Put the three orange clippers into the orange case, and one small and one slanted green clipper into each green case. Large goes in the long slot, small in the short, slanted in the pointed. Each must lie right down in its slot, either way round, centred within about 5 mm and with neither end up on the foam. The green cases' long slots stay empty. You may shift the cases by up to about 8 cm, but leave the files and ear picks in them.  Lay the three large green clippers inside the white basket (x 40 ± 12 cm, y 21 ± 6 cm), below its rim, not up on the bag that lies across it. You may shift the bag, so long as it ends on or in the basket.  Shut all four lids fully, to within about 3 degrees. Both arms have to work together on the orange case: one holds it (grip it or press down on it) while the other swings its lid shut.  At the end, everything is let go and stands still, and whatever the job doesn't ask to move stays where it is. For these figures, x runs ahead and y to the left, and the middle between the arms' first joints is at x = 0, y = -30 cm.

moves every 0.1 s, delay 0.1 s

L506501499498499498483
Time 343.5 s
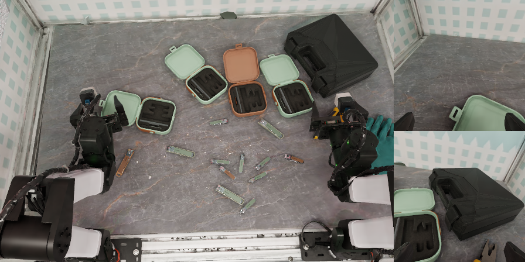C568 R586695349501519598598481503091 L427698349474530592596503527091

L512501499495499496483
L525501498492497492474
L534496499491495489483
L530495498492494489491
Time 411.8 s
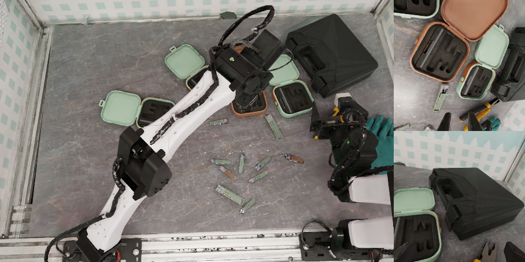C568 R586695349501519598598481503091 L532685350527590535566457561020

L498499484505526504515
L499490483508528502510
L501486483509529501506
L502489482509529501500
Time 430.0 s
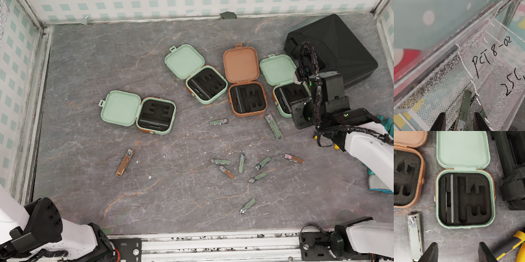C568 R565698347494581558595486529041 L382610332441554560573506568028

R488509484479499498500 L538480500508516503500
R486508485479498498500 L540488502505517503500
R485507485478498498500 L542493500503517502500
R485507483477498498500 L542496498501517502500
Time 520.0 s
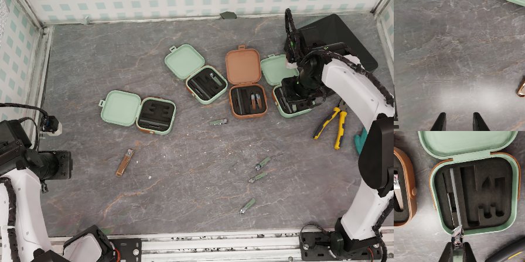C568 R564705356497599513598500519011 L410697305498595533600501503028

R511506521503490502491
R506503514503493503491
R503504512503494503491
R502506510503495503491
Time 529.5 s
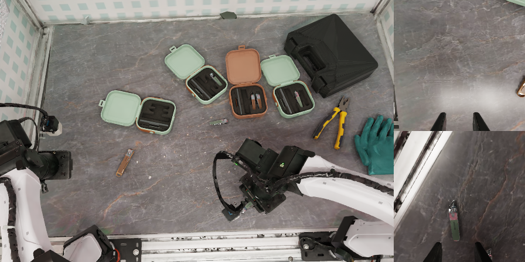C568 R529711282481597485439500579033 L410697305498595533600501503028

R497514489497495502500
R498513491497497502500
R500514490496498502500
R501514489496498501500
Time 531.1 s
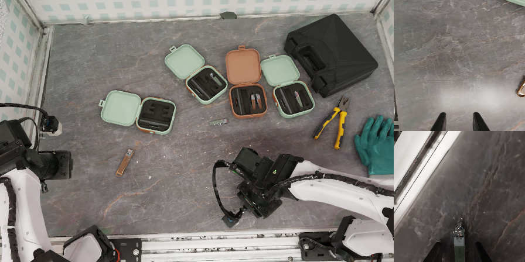C568 R529719280481596482435501576033 L410697305498595533600501503028

hold
hold
hold
hold
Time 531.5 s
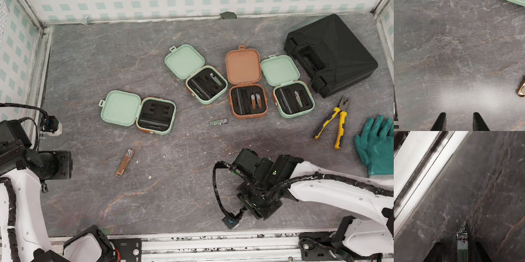C568 R529719279480596481435502576033 L410697305498595533600501503028

R501500500501500500474
R501500500501500500474
R501500501501500500488
R500499501
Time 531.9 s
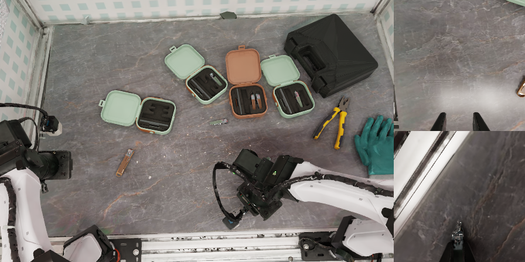C568 R529719279480596481434502575010 L410697305498595533600501503028

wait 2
R501493501
R501488501
R500473502
R499459502
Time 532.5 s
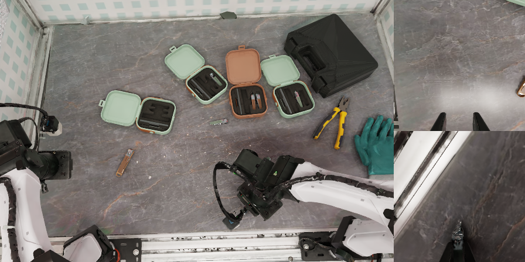C568 R529719279480596481434501575010 L410697305498595533600501503028

R496455509501504501500
R497460512500508501500
R499476523499515500500
R498487534498521500500
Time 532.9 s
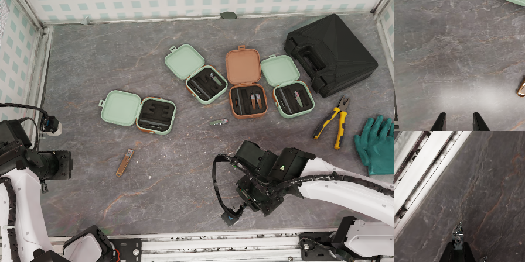C568 R526707281477596483436498577010 L410697305498595533600501503028

R497492532499519501500
R492495536499518501500
R489495539500518502500
R487494543501519503500
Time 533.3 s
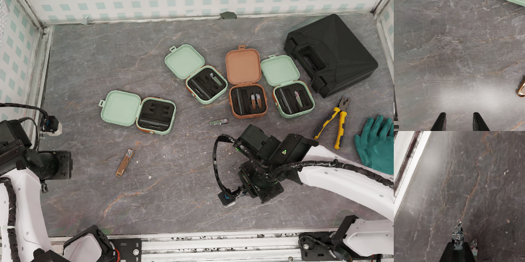C568 R526706289475596485450501587010 L410697305498595533600501503028

R486494547501520504500
R486494549502521505500
R486494547502519505500
R486494548502520505500
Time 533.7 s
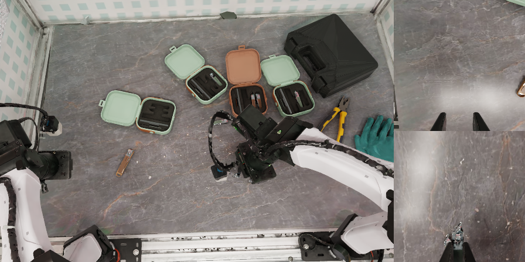C568 R524706300472595489465500594010 L410697305498595533600501503028

R485493550502521505500
R486494549502520505500
R487494550502521505500
R487494552502521505500
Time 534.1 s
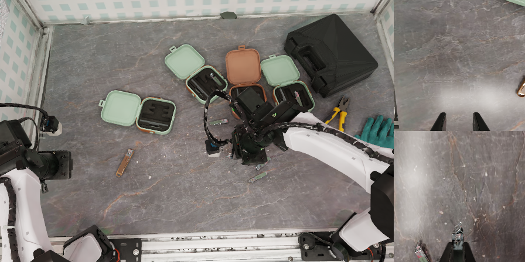C568 R520706312468595495483499598010 L410697305498595533600501503028

R488494550502520504500
R488494552503521504500
R489495553503522504500
R490495551503521504500
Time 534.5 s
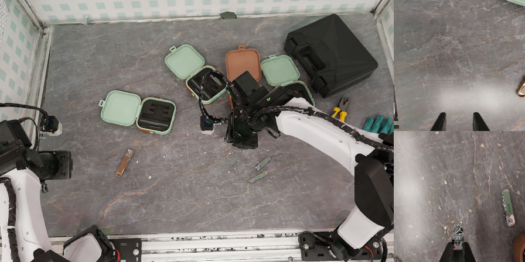C568 R516705325465594501502499600010 L410697305498595533600501503028

R491495554503522504500
R491495555503523504500
R491494552503521503500
R492495554503522503500
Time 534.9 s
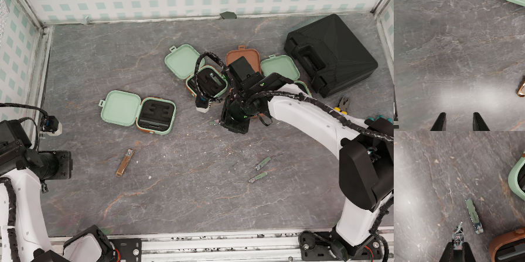C568 R512705338464593508521499598010 L410697305498595533600501503028

R492495555503523504500
R494496551503522503500
R495497552502522503500
R495497554502523503500
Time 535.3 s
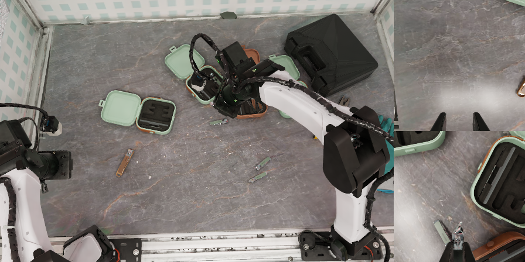C568 R508705351464592516538499592010 L410697305498595533600501503028

R496497551502522503500
R499501548501522503500
R501505542501521502500
R501506540501520502500
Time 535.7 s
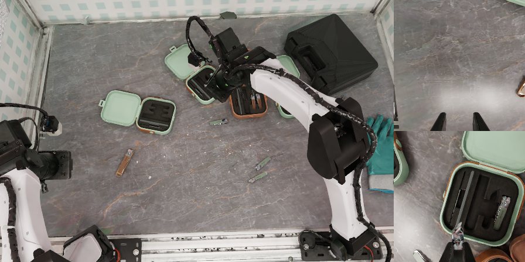C568 R504705364464590524554500584010 L410697305498595533600501503028

R502506534501517501500
R504506530501516501500
R505506526501514501500
R505507523502513501500
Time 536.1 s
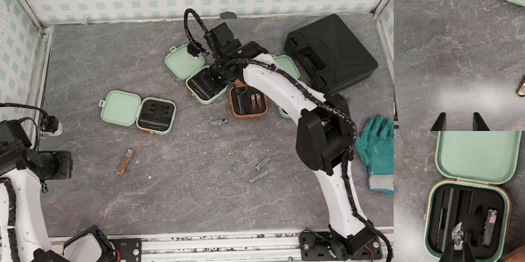C568 R502707371466590527565501576010 L410697305498595533600501503028

R505507522502512501500
R504506522503511501500
R503504523504510502500
R502503522504508502500
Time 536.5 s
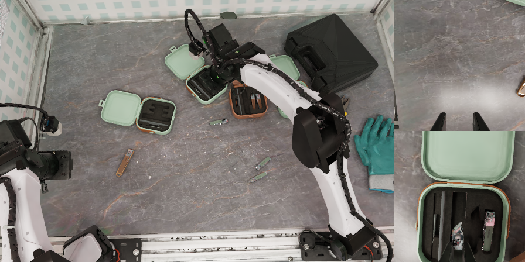C568 R502711373469591528571503571010 L410697305498595533600501503028

R502503521505507502500
R502501520505505502500
R503500519505505501500
R503500517504504501500
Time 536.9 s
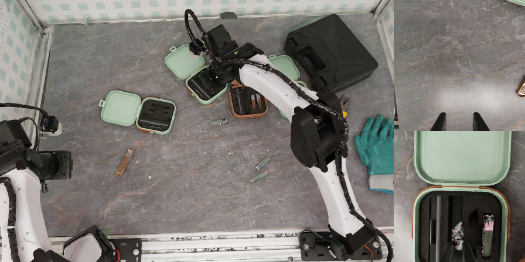C568 R502712374469591529573503569010 L410697305498595533600501503028

R503501517504504501500
R503500517504504501500
R503500517504504501500
R503499515504503501500
R502497511503502501500
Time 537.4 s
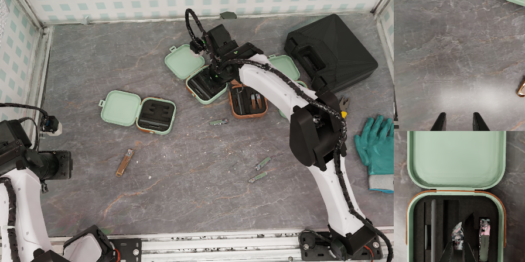C568 R503713376469590531574502567010 L410697305498595533600501503028

R500496506
R498497503
hold
R500501498
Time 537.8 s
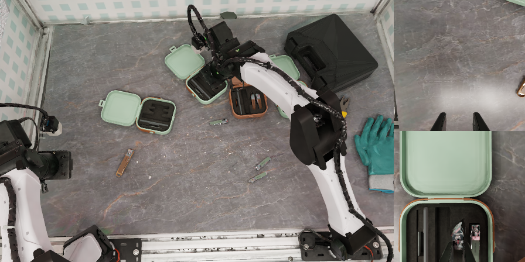C568 R503711379469589534575501566010 L410697305498595533600501503028

R500502498
R500502498
R500502498
R500502498
R500502498
R500502498
R500502498
R500502498
R501505499
R502507499
R503509500
R503512500
R503512501
R502512501
